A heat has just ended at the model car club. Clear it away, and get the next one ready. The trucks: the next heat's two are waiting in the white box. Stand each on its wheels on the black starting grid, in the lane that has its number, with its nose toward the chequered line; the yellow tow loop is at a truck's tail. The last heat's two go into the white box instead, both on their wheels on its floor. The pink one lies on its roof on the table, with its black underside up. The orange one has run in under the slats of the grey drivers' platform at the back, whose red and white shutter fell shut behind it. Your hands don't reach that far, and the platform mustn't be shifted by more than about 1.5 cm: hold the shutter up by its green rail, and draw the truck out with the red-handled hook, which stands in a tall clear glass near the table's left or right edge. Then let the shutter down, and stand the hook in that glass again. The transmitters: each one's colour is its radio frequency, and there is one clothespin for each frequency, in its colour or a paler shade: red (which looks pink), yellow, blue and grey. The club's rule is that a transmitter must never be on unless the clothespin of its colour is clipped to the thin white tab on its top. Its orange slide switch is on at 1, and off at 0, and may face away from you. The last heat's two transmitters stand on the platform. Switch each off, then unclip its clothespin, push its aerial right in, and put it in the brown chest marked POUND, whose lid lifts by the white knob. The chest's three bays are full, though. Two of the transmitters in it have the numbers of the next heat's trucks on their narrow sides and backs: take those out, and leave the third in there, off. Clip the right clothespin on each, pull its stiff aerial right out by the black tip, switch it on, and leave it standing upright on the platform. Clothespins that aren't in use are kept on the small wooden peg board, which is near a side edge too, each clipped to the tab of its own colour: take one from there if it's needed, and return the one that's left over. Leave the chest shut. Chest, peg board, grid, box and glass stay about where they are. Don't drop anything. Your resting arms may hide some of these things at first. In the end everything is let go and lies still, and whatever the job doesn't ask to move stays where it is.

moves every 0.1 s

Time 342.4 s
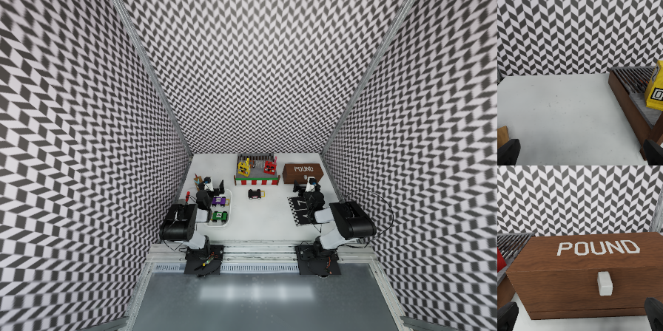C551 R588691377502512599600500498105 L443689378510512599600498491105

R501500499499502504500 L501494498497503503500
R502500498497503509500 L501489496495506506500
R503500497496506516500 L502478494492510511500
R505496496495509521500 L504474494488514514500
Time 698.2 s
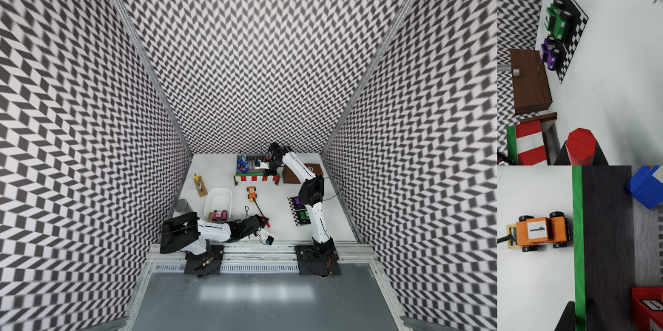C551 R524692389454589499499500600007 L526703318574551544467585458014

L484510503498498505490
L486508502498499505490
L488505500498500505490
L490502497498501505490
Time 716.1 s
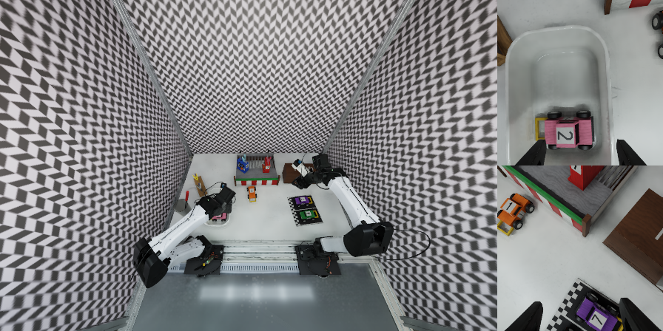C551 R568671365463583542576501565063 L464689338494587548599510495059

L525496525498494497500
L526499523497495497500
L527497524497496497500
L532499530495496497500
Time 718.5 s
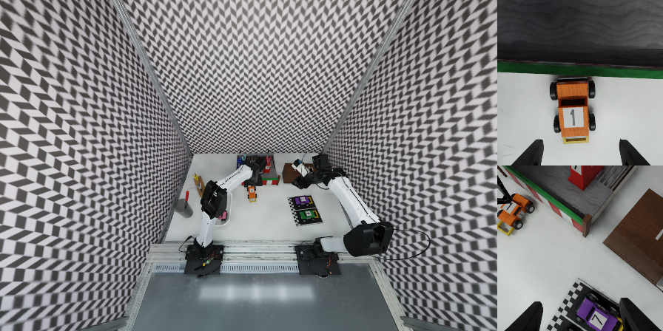C551 R568671365463583542576501565063 L506698373504598520600495506064

L494503498497498505500
L493502498497498505500
L492502497497499505500
L492502497498499505500
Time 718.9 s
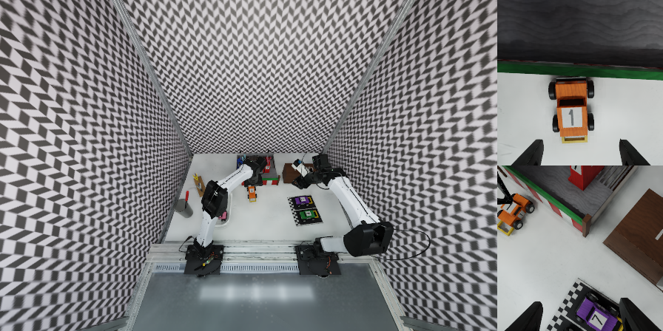C551 R568671365463583542576501565063 L506698373504598519600495507064

L492502497498499505500
L493503498498499505500
L494502500499499504500
L496501500500499503500
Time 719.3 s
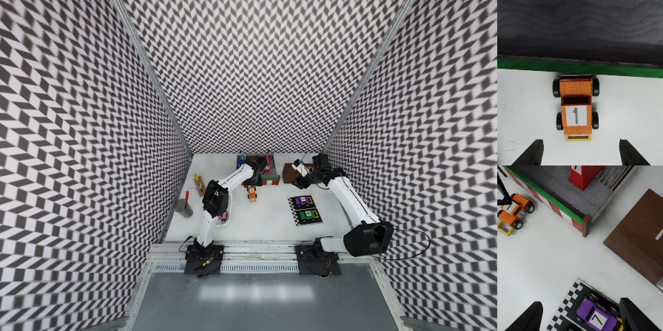C551 R568671365463583542576501565063 L505699372500599517600498507064

L497499500
L498499501
hold
hold
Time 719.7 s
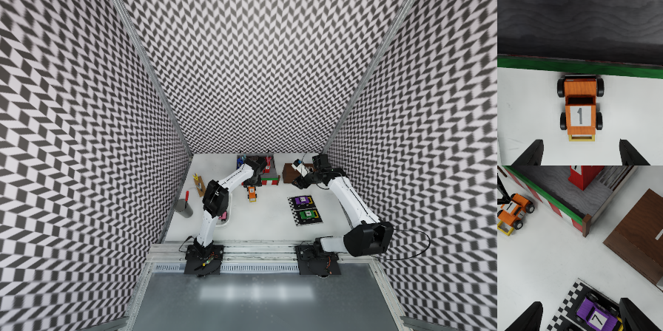C551 R568671365463583542576501565063 L504699372499599517600500508064

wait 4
L501506500
L501513499
L499525497500499500500
L498535495
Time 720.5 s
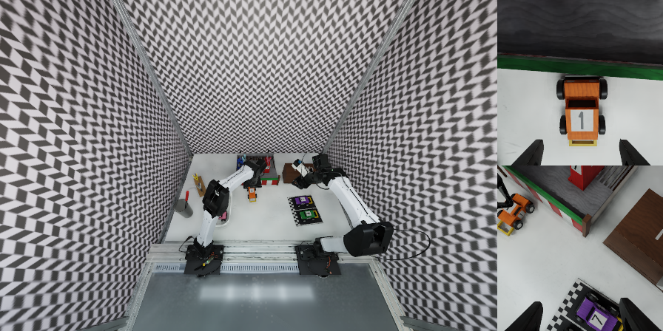C551 R568671365463583542576501565063 L504704371498599516600501508064

L500533497
L502527501503499498500
L504521504503499497500
L503520503503499498500
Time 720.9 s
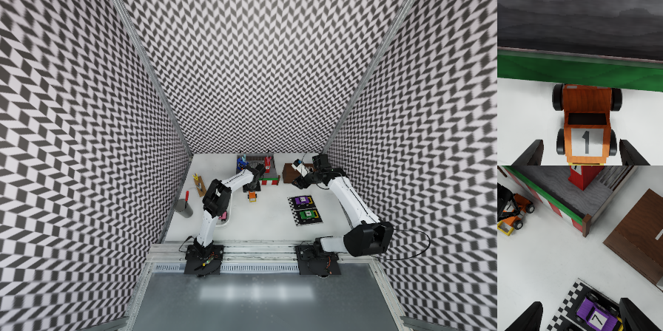C551 R568671365463583542576501565063 L503712370498599516600501510064

L503513503
L502510501
L501507500
L499507498
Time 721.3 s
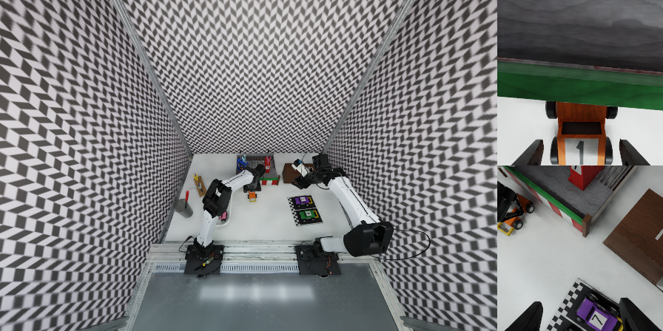C551 R568671365463583542576501565063 L504713372499598518599499510064

L499507497
L498508497
L498506497499500501460
L499505498499500500460
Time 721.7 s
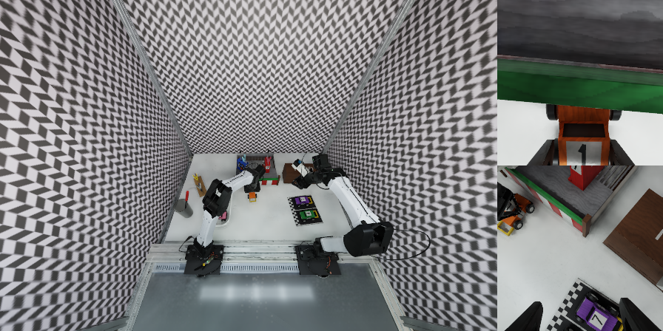C551 R568671365463583542576501565063 L504714371499598518599499510041

L500503499499500500460
L500503499499500500463
L500502499499500500463
L500502499499500500463
L499484498
L499465498
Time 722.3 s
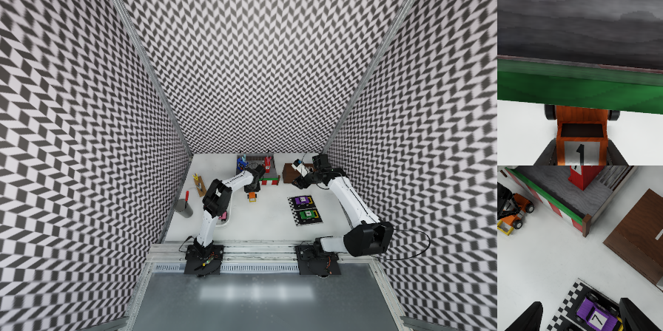C551 R568671365463583542576501565063 L503714371498598517599500510038

L492449493500496500490
L486437490501491499490
L475441481501485498490
L467442476502481498490
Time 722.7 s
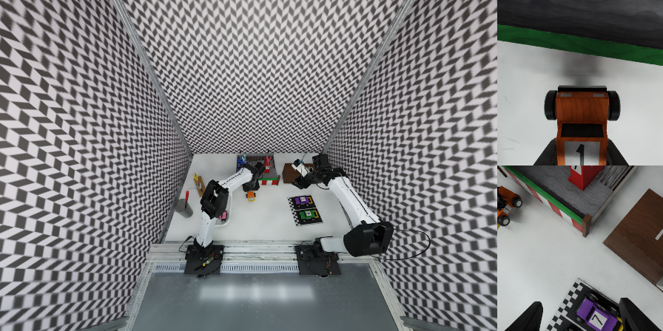C551 R568671365463583542576501565063 L500704367496599515598501518038

L470450480503482498490
L467459478502481499490
L465465477502480500490
L468470478502482500490
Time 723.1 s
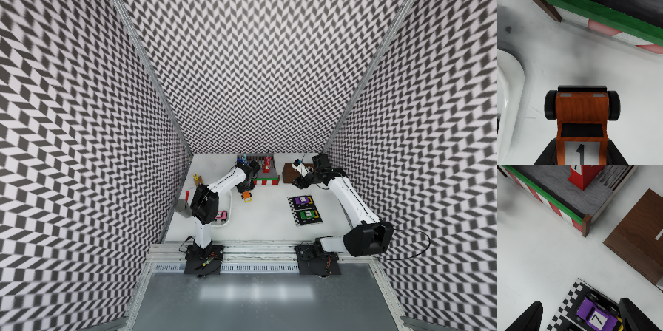C551 R568671365463583542576501565063 L491696361494599514593501536038

L467465478503481500490
L466463478503480499490
L469467480503483500490
L465467478502480500490
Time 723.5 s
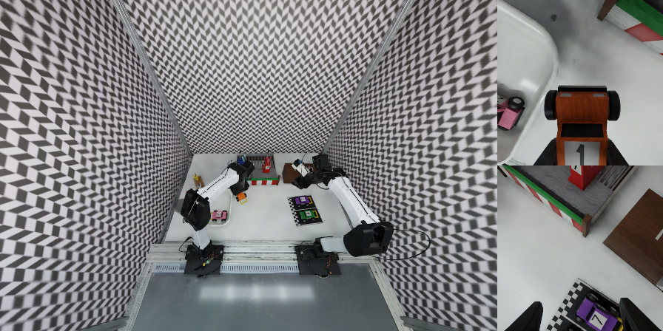C551 R568671365463583542576501565063 L483689356492599513585500552038

L463469476502478500490
L459471477502475501490
L458473478502474501490
L461477483502473501490
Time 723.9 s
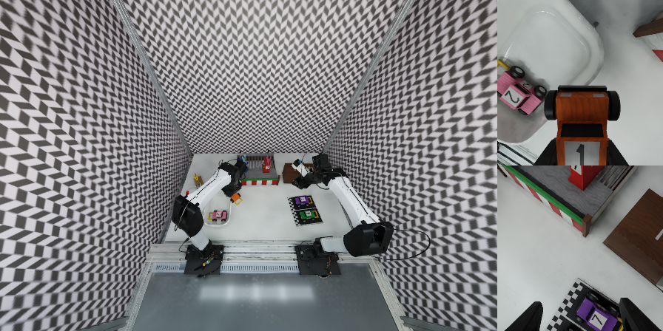C551 R568671365463583542576501565063 L473684351489599511571500571038

L463482486501473501490
L465486489501473501490
L466489492501474501490
L468491494501474501490
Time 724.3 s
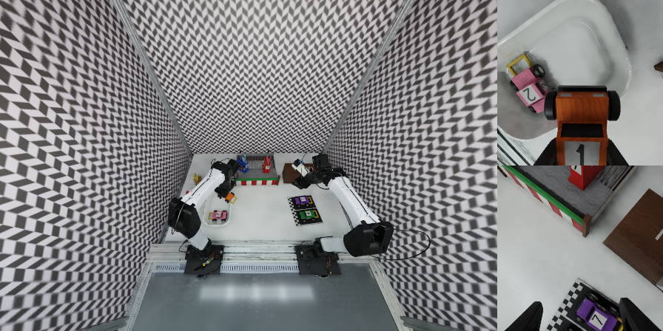C551 R568671365463583542576501565063 L463684350486599507549501587038

L469492496502474501490
L471493498502474501490
L472495498502474501490
L473499500502475501490
